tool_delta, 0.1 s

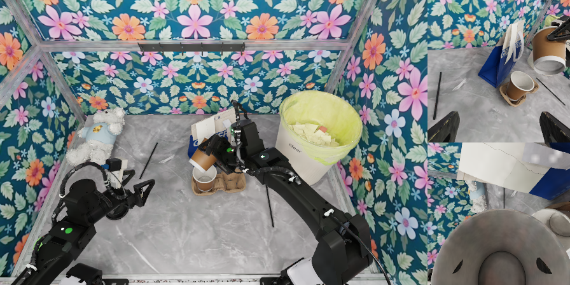R -14 644 462, -69 57 45, 58 81 -13, 76. L -222 664 384, 58 26 77, 81 -26 -52, 90. Camera 895, 0 78 62, 100 0 0

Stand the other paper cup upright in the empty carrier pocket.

R521533486497517473498 L477475481507478503495
